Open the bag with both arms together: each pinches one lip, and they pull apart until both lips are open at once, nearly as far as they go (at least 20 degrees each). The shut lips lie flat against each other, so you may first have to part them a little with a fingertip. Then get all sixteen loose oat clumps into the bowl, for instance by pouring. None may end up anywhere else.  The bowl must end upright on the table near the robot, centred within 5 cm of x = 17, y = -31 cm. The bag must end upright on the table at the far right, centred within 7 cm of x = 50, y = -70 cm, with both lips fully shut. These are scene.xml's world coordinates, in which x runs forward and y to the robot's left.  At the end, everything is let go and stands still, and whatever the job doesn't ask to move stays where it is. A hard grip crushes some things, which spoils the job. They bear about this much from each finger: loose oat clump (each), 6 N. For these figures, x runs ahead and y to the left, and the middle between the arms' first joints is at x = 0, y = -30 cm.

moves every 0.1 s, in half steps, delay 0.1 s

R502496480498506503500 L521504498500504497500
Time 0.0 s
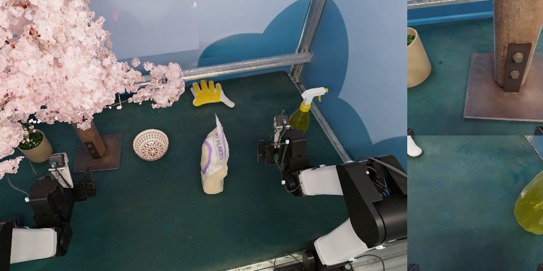C553 R561688384503551586599489503093 L408684353479537591598508519093

R504492459497510508500 L543506494501510496500
R506484431496518512500 L570512490501516491500
R508476418497524515500 L584512488504518488500
R512480416494528515500 L585504491508516489500
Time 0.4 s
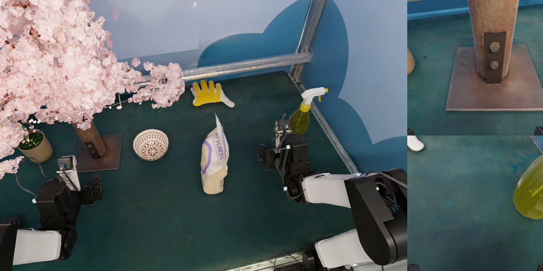C553 R561687377503552585600492501093 L416687352486539591599506512093

R511492410491530513500 L580498500510506490500
R508504405487530508500 L577500505510498492500
R506512404485530504500 L569500509509490494500
R502512406487528501500 L563496515511482495500
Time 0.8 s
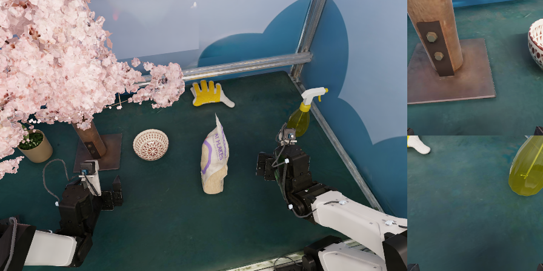C553 R558682365505553585600500494093 L432690350496540592600503503093

R501512408490526498500 L559488524512474496500
R501508415493524495500 L555482529513472495500
R493500427499518494500 L551486528512470496500
R482490439506514495500 L547496523508468499500
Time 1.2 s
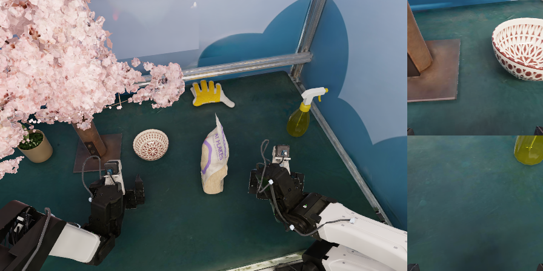C553 R552684350507558581600500492093 L445690353492537593600502508093

R471478451514508498500 L543506518503470500500
R461470461520504499500 L545512519502472501500
R454470468526502501500 L541514521500474500500
R464468482525502503500 L529514518499478502500
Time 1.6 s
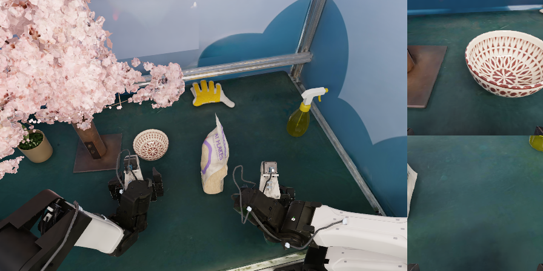C553 R543686340504557582600497498093 L456690357484534593599500517093

R456466489528498505500 L528518522499482502500
R444462493533494506500 L529520528499484502500
R425464492536486508500 L529524542498488503500
R417462496536486511500 L523524548498490503500
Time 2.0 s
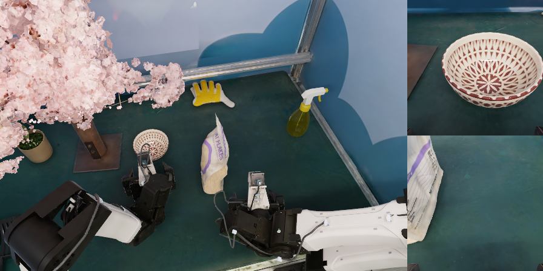C553 R533686335496549587599494508093 L464692363478534592597500523093

R442458503531492515500 L508518535498492503500
R450466512529496511500 L499514519498494503500
R456472518528496509500 L492510504498494503500
R459484517525496506500 L491508503498494503500
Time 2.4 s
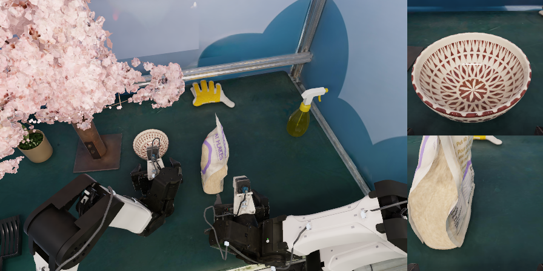C553 R524684336488540591599499514093 L466694367477534591597500524093

R474482513521498505500 L491508503499494502500
R475476514520500507500 L492506504
R480476515519502508500 L492506504
R485484514517502504500 L492506504
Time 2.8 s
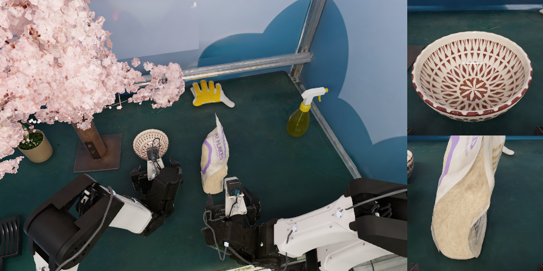C553 R518685337483534593598499518093 L466694366477534591597500524093

R488486514515502503500 L492506504
R488484514514502505500 L492506504
R490486515514504505500 L492506504
R490488515512504504500 L492504504
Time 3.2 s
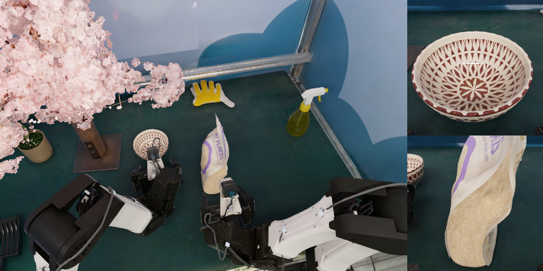C553 R515685338480529593598500521093 L466694367477534591597500525093

R496488512510504502500 L493504503
R501486508509504504500 L496502502
R505486506508506503500
R508490506504506501500
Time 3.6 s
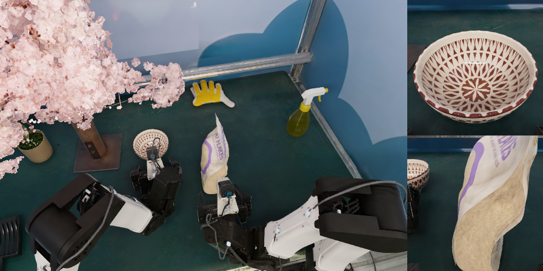C553 R513684339478526594598501522093 L465694367476534591597501526093

R508492506506506499500
R510494507504506498500
R510494507504506498500
R511496505504506498500
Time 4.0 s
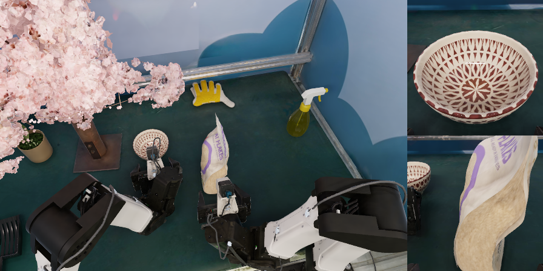C553 R513684339478526594597501522093 L465694367475534591597501526093

R509494504504506498500
R509494504504506498500
R511496505504506498500
R511496505504506498500
R509496504504506498500
R511496505504506498500
R508494513504510498500 L499504509
R507494522504514498500 L496508519
R502492536504518498500 L494514533
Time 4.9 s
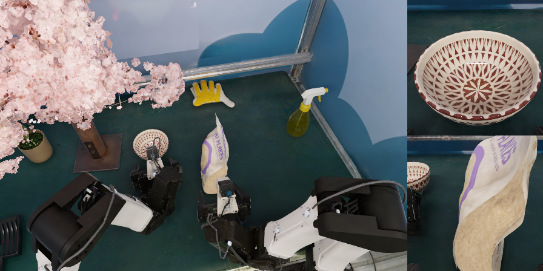C553 R513684339479526594598501522093 L465695368474534590596501527093

R496488541504518501500 L497516539
R495486535504516501500 L503510534
R495488531504512501500 L507502529503508500500
R495490528504508501500 L510496524503508500500
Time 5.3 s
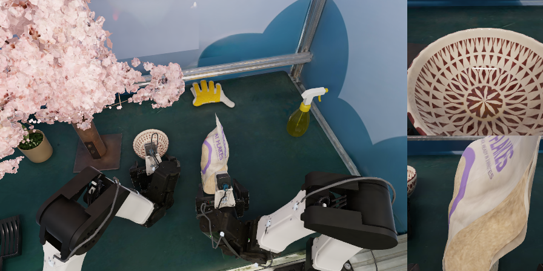C553 R513685344486526596599500515093 L462698373471535589595502530093

R494492530503506502500 L510494524503508500500
R492490521 L509494519503508500500
R489488519 L509496516501508498500
R486488520 L506496516501506498500
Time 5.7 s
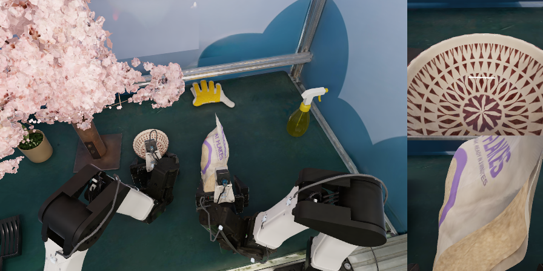C553 R514685348488526596599499512093 L462699376472535589596502529093

R488492524 L506496519503506500500
R487492525 L503496519503506500500
R486490520 L504496515
R486488512 L505494511
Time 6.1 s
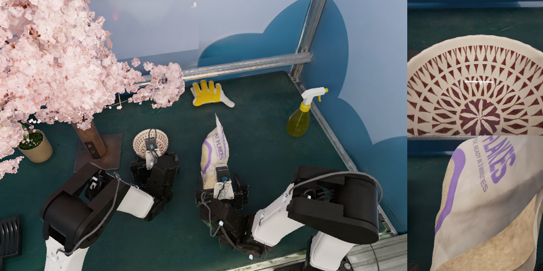C553 R514686350489526596599499512093 L462699377473535590596502528093

R487486508 L506494509
R490488508 L505494506
R493488507 L505494506
R493488507 L505492506
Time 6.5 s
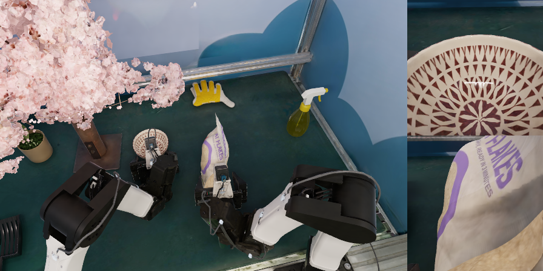C553 R513686350488526596599499513093 L462699378473535590596502528093

R493488507 L505492506
R493488507 L505492506
R493490507 L505492506
R493488507 L505492506
R493490507 L507492505
R493490507 L505494503
R493490507 L505494503
